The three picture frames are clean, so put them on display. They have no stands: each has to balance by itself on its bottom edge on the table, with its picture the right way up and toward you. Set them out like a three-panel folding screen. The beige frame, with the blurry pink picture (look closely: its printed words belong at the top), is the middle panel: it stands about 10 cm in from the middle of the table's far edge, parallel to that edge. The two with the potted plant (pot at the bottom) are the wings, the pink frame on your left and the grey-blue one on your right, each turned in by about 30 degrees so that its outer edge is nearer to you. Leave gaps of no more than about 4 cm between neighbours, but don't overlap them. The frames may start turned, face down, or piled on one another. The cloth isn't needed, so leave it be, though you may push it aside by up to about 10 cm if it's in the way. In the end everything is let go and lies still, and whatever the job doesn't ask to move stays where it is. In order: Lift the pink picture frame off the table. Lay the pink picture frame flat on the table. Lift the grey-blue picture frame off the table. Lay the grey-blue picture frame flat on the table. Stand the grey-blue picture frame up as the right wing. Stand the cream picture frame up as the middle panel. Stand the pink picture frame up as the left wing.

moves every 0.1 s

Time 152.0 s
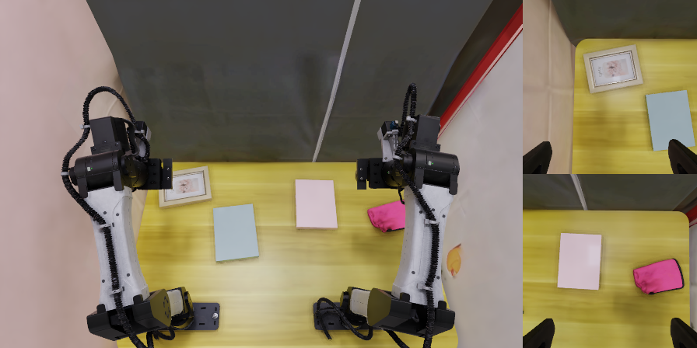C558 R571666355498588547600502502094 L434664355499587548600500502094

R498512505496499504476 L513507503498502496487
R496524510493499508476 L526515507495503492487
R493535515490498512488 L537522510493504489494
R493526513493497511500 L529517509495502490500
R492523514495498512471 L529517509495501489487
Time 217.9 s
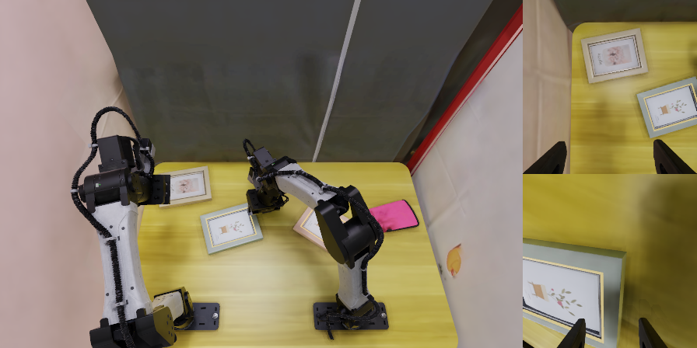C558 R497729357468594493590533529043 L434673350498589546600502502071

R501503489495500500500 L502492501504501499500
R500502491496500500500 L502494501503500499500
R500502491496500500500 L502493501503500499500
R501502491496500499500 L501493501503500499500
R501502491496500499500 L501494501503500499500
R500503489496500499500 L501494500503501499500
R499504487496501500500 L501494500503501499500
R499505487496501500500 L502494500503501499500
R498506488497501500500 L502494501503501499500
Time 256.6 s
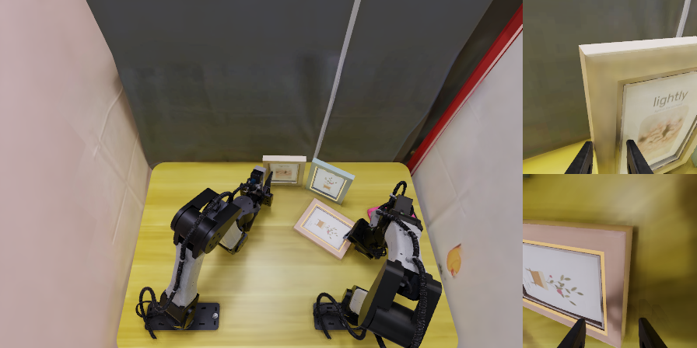C558 R568731334469593520574537444043 L505713388538501593593498462028

R501510505
R501511505
R501511505
R501511505
R501512505
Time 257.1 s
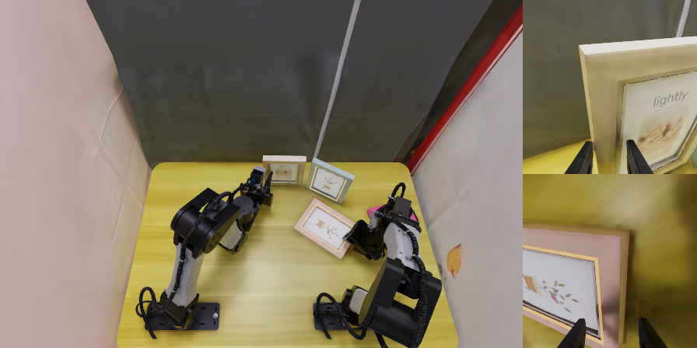C558 R568733335469593521574537444043 L505713388538501593593498462028

R501511504
R500512504
R501512504
R501511504
R501512504
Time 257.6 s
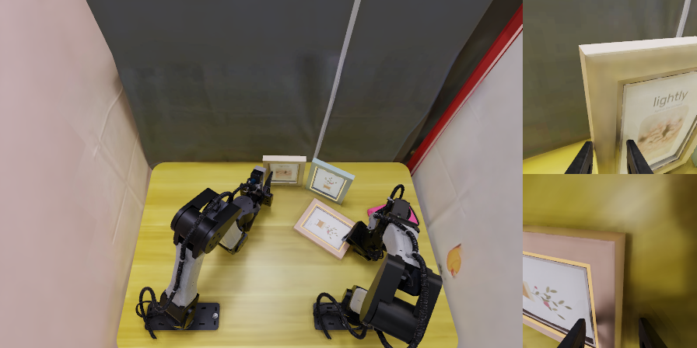C558 R568735335469593521574537444043 L505714388538501593593498462028

R500500500
hold
R500499500
hold
R500500501
R499502501
R499502501500499500460
R499502501500499500460
R501502500500500499478
R502503499499500498481
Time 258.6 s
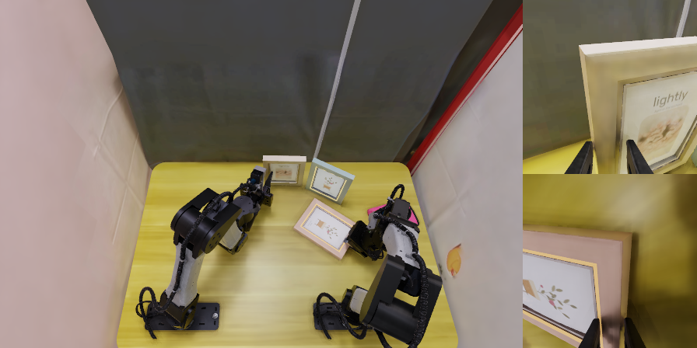C558 R567734335468592522573539444020 L505714388538501593593498462028

R502504499499500498481
R502503499499499498481
R502503499
R502503499
R502504499
R502504499
R502503499
R502503499
R502503499
R502503499
R503503499
R503503499
R503503499
R502503499
R503503499
R503503499
R503503499
R502503499
R502503499
R503503499
R503503499
R503503499
R503503499
R503503499
R503503499
R502503499
R502503499
R502503499 L500501501498500500490
R502503499 L500500502497500500490
R502503499 L500500504495500500490
R502503499 L500500505495500500490
R501499500500500500490 L500500505496500499490
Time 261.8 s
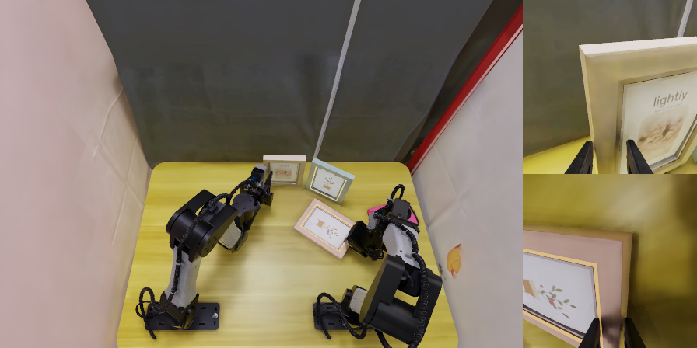C558 R567734335468592522573539444019 L505714388538506592593498462028

R499496501 L500500504497500498490
R499494501501499501490 L500500503
R499492502 L500500503
R499478501 L501500502499500498514
R498463500 L500500502499500498512
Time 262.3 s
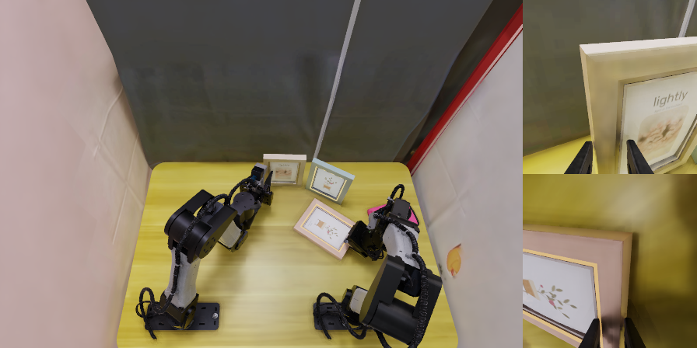C558 R567734334468592521574538444019 L505714388538507592593498462033

R498462500 L500500503499500498510
R493455500505497500490 L500497503
R488453495505495500490 L501495503
R485454496507490497490 L499494498502500498506
R485457500510485494490 L497493494502500498506
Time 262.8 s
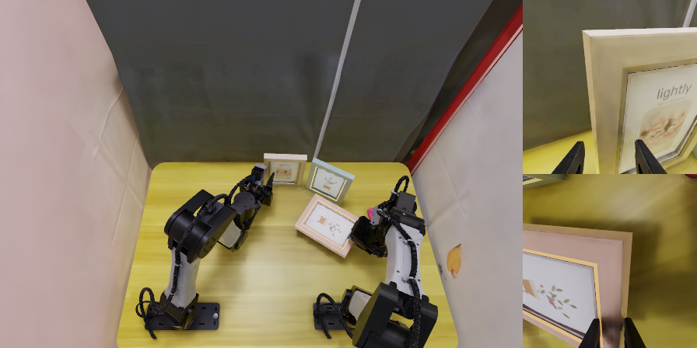C558 R566721334473593524579536450019 L505715388537509592593497463043

R485465503512482492490 L492491482502500497500
R486469504513481491490 L488490471502500498500
R488470508515480490490 L484485463501501498500
R489469512516480489490 L483478463500500497500
R492472512514485492490 L489478473501500496500
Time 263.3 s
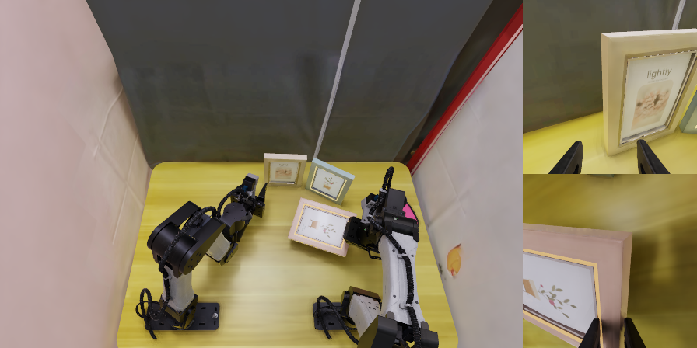C558 R562715333479593529592529474019 L499711377538511592592497462044

R491472513514484492490 L491485483495500499500
R491471515515483491490 L488498489489500502500
R488468518518480490490 L482502492484499505500
R488466521520479489490 L478503496483499506500
R487465523522479489490 L473506501481498508500
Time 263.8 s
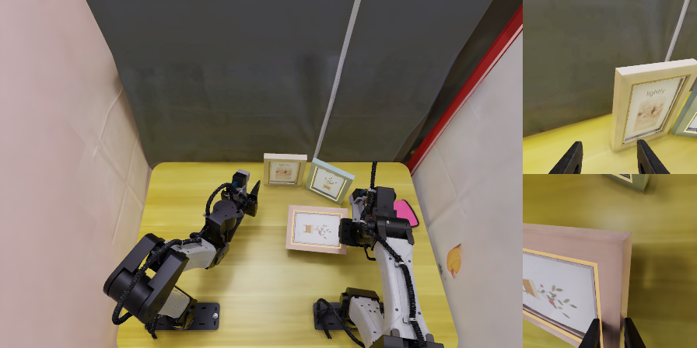C558 R559711334483593533598519498019 L492702374536517592593495464044

R487464527523478488490 L473503506480497509500
R486462530524479489490 L472496507481497508500
R485461533525479489490 L470491506482497508500
R489463530522485493490 L478499501485499507500
R488463530522485494490 L477500497485499508500
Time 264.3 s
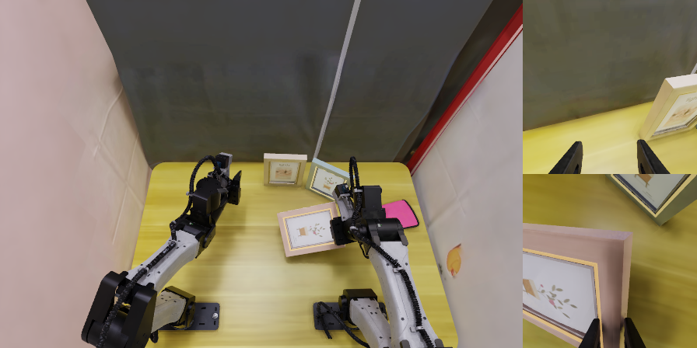C558 R554708338486591540597504525019 L479696377527535590596496473044

R486461530523485494490 L475499495484499508500
R485462529522485495490 L475493497487499507500
R483460530523485495490 L473485495488498506500
R482458531524485495490 L471486491487498506500
R481458530523486495490 L473489490487499506500
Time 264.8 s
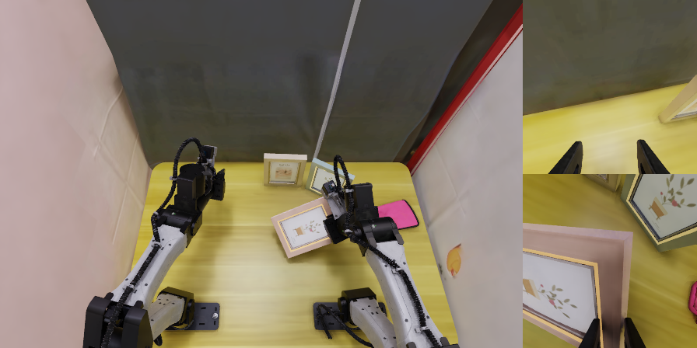C558 R550705342486587546590492543019 L467691375518550585598499480044

R480457530524486496490 L471488486486498506500
R479457531524486496490 L471489482484499505500
R479457530523486496490 L472490481485498505500
R477456530523486496490 L472488477484498504500
R476456531523486497490 L473490473483498503500
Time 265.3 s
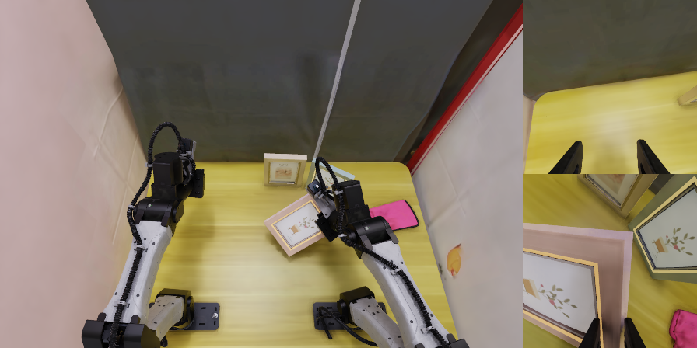C558 R544701345485583554579477557019 L453684370508564576599502488044

R475457530523486497490 L474490473483498502500
R474458530523486497490 L475489471482497501500
R472456529523486497490 L477489468481497501500
R472455529523486498490 L478490469481497500500
R471454529523487499490 L478492468479497499500
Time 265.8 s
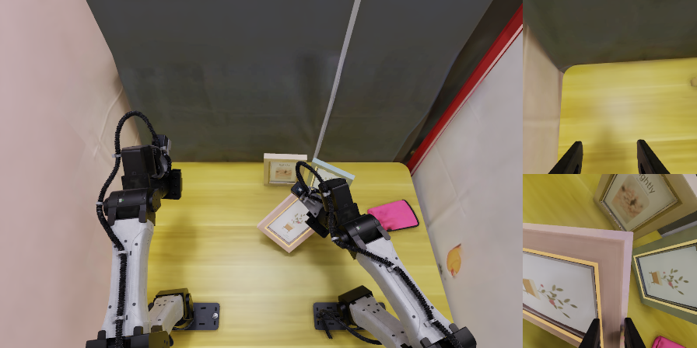C558 R537699349482578560564463568019 L441675359500576565600503497044

R470454528523487499490 L478494467478496498500
R468453527523486499490 L479492465478496497500
R474456524520490502490 L489497474483499497500
R470453525522489501490 L498504483487501497500
R464450525524486499490 L505510491491503497500
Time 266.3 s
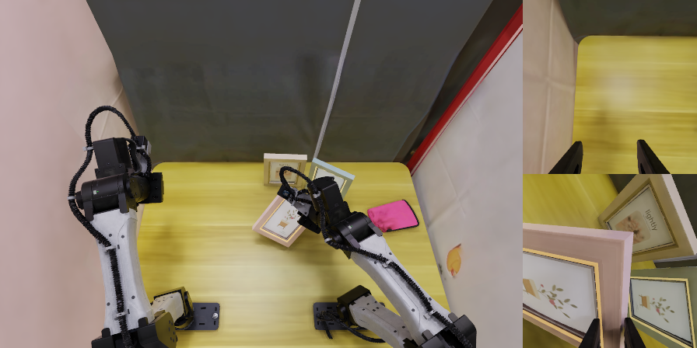C558 R530696352478573564548451573019 L433670350496586552600502504044

R455448526527482497490 L504508497494503498500
R452447526528481497490 L503505501496503498500
R451446525529482497490 L503504503497503498500
R451445524529482498490 L503504504498502498500
R450445524530482498490 L502503505498502498500
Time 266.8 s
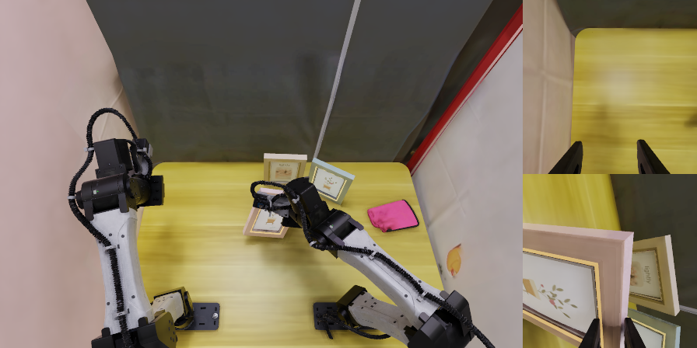C558 R516693355470566569520433572019 L434671348497587549600502503044

R449445524530483498490 L502503505498502499500
R449447523530483497490 L502503505498502499500
R448447523530484497490 L502503505498502499500
R450450525530485497490 L502503505498502499500
R450452526530485497490 L502503505498502498500
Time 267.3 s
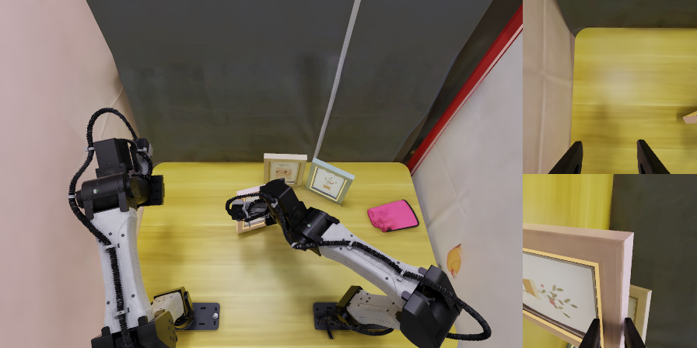C558 R501692358463558573490420559019 L433672349497587549600501503044

R453457530528487499490 L502502504
R454459532527489500490 L502500502
R458460535523492504490 L502499501
R462458535520494508490 L502499501
R467456533518496511490 L501499501
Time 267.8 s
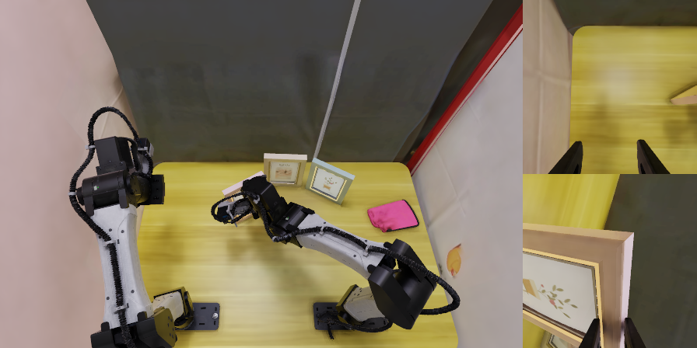C558 R490697366461553575472415545019 L434672349498588548600501502044

R474453526516497512490 L501499501
R476455523514498513490 L501499501
R478458523512499513490 L501499501
R479460524511499513490 L501499501
R480461524510499513490
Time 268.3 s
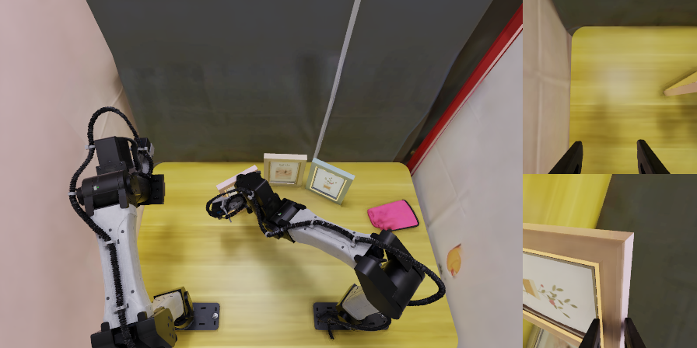C558 R486696370460550577471413541019 L434672349499588548600500502044

R482462522510499513490
R481463521510499512490
R481464520509499512490
R481465519509498512490
R483465517509498512490
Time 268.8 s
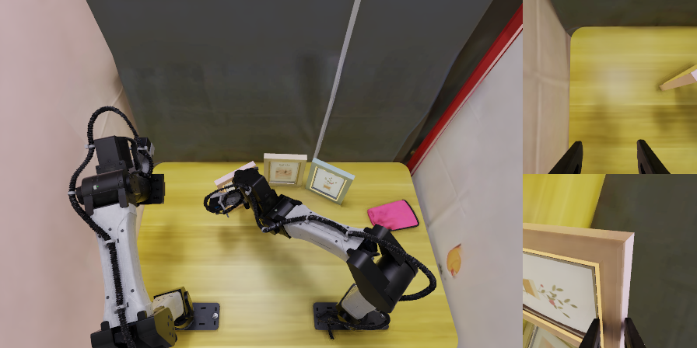C558 R485696374460548578472413540019 L434672350499588548600500501044

R485465515509498511490
R485465513508498511490
R485465512508498511490
R485465512508498511490
R485465512508498511490
R485465512508498511490
R485465512508498511490
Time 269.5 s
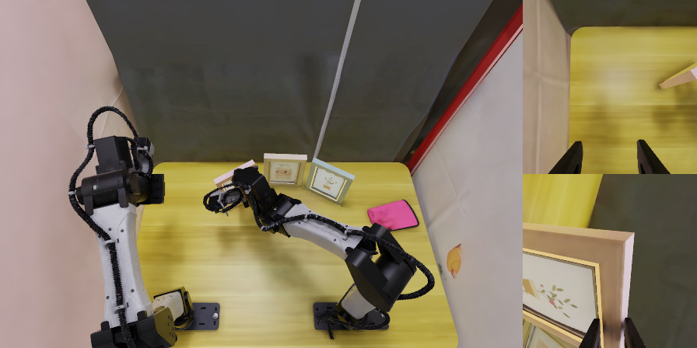C558 R484695375459547578473412539019 L434672350499588548600500501044

R487467511508498511490
R490472508507499509490
R493481505505499506490
R495488503503499505490
R496489502503499504490
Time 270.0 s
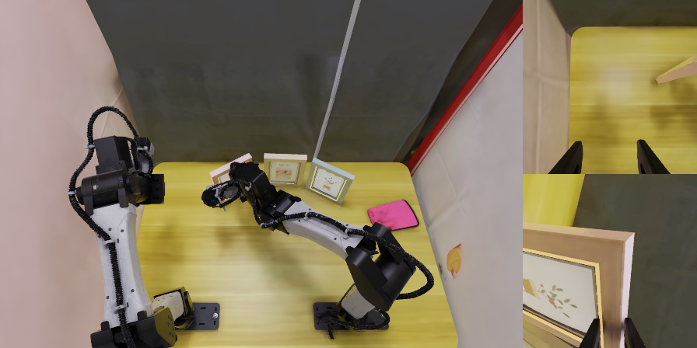C558 R482691376456542580478409536019 L434672350499588548600500501044

R496489502503499504490
R496489502503500504490
R496489502503500504490
R496489502503500504490
R496489502503500504490
R496489503503500504490
R497490502503500504490
R497492502502500503490
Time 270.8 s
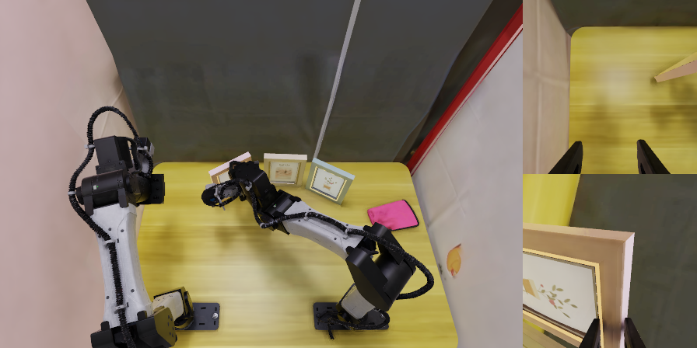C558 R481689377455540580479408534019 L434672350499588548600500501044

R498494501
R498495501
R498496501
R498495501
R500498501
R501501502
R502503502
R504506502
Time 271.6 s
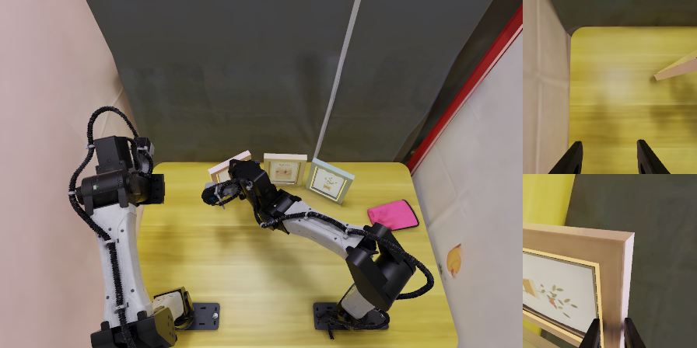C558 R481688378455538581481408533019 L434672350499588548600500501044

R505511502
R505514501
R505518500
R506522499498499498490
R506521498498498497490
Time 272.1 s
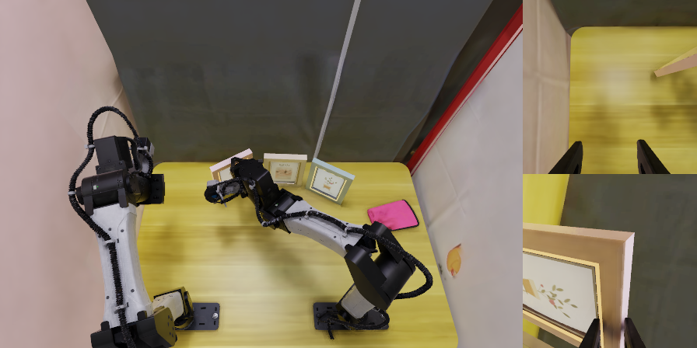C558 R482688379455536581483407532019 L434672350499588548600500501044

R506521498498499498490
R505520498498499498490
R504520497
R504522497498499498490
R504522497
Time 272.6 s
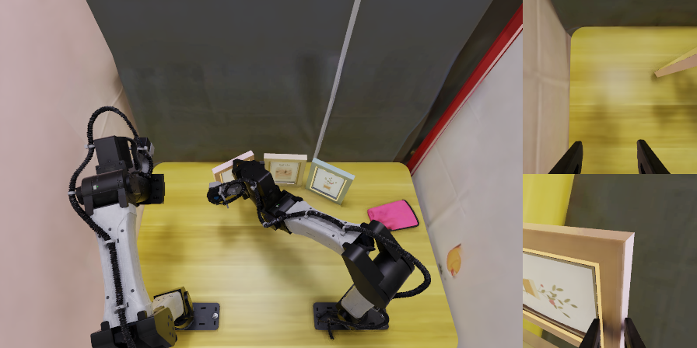C558 R483692380455537581482407532019 L434672350499588548600500501044

R503521497
R503521497
R503521497
R503520496
R503521496
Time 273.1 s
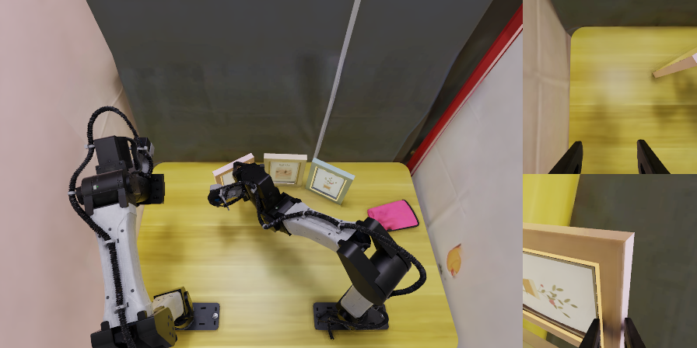C558 R483695380455538581481407533019 L434672350499588548600500501044

R504521496
R504520496
R504520496
R503521496
R503520497
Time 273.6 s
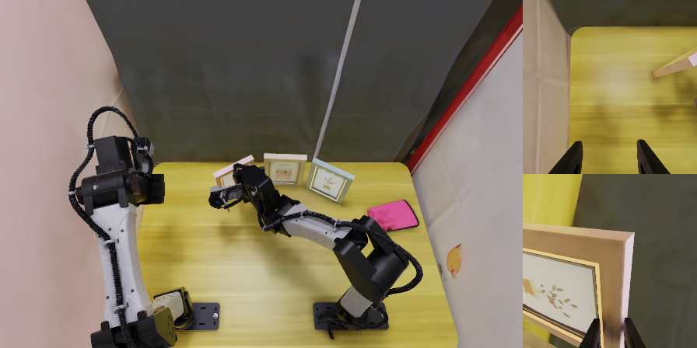C558 R483697380455536581482407532019 L434672350499588548600500501044

R504520496
R505520495497499498490
R505520494497499497490
R505520495497499497490
R505520494496499497490
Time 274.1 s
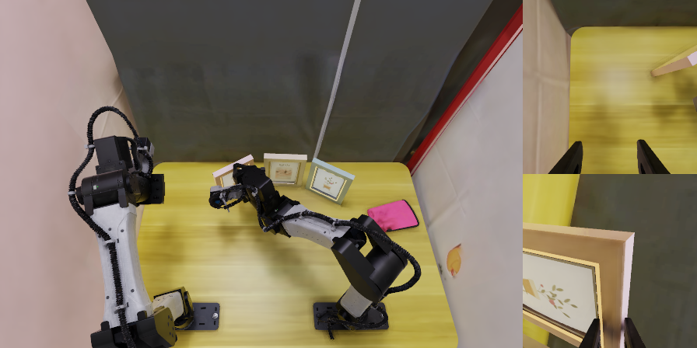C558 R483697380454535582483406531019 L434672350499588548600500501044

R505520494496499497490
R505520494496499497490
R505520494496499497490
R505520494496499497490
R505520494496499497490
R505520494496499497490
R505519495496499497490
R500500500500500500490
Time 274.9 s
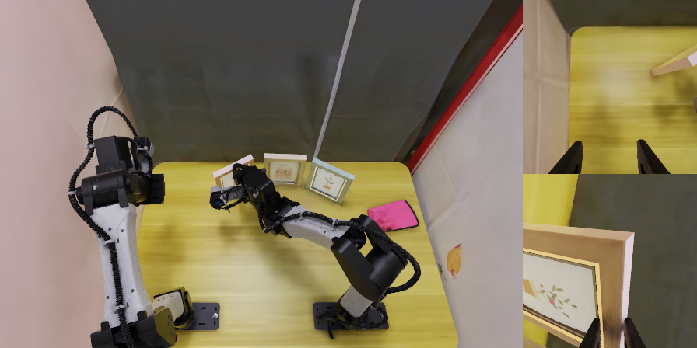C558 R483697380453534582484406529019 L434672350499588548600500501044

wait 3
R501493501
R501486503
R503486503498500499490
R504487504497500498490
R504490502497500498490
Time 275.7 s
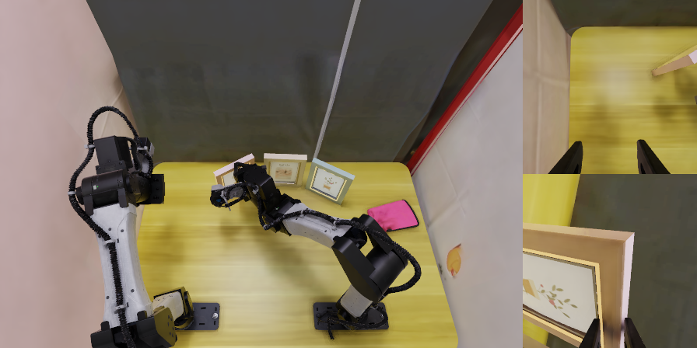C558 R484697381454536581482407532019 L434672350499588548600500501044

R503493500
R502496498498500498490
R502497497
R502497497
R502497498
R502497498
R502497498
R502497497
R502497498
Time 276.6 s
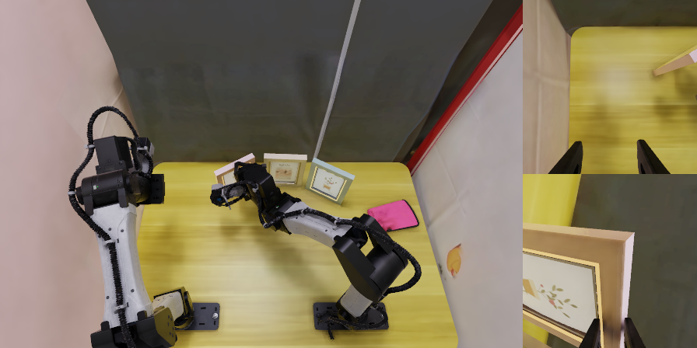C558 R484697381454537581482407532019 L434672350499588548600500501044

R502497498
R502497498
R502497497
R502497497
R502498498
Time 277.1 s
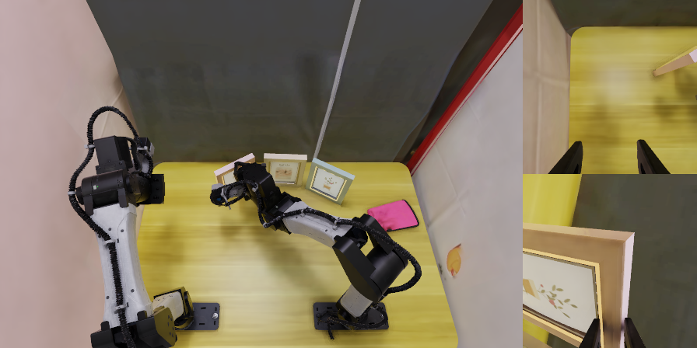C558 R484697381455538581481407533019 L434672350499588548600500501044

R502498497
R502497497
R502497497
R502497498
R502498497
R502497497
R502497497
R502497497
R502498497
R502498497
R502498498
R502498498
R502498497
R502498497
R502498498499500499515
R502498498499500499515
R502498497499500499514
R501495498
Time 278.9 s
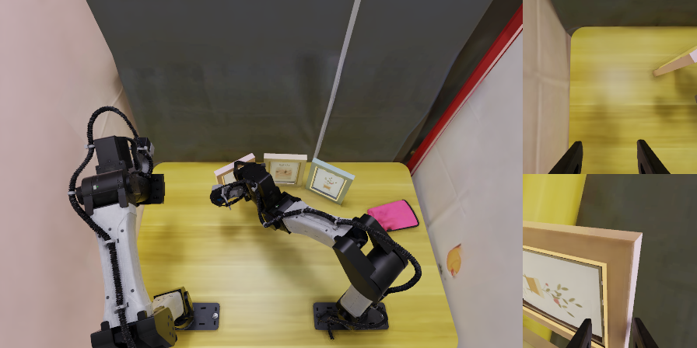C558 R484698381455540580480408534033 L434672350499588548600500501044

R501494499
R501493499
R500492499501500501505
R500492499501500501505
R500492499
